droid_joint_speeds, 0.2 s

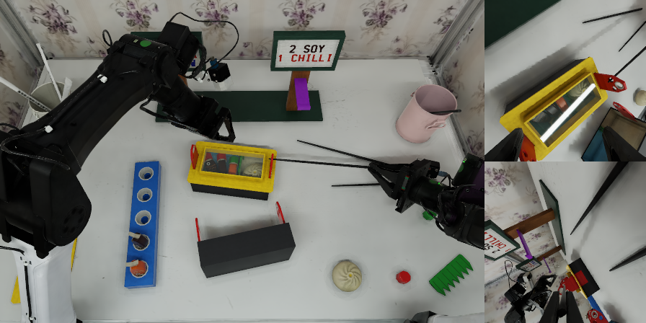R joints -23 90 30 15 -58 73, 344 -291 88, 68 64 -36, -51 5 -86, 5. L joints -23 126 116 -68 28 8, 406 48 136, -1 -51 -86, -56 -71 43, 80. Camera 8 -9 717, 49 0 -87, 0 -100 0

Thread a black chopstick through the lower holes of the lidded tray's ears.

[0.07, -0.07, -0.05, 0.08, 0.06, 0.11, 1.00, 0.00, 0.00, 0.00, 0.00, 0.00, 0.00, 0.04]
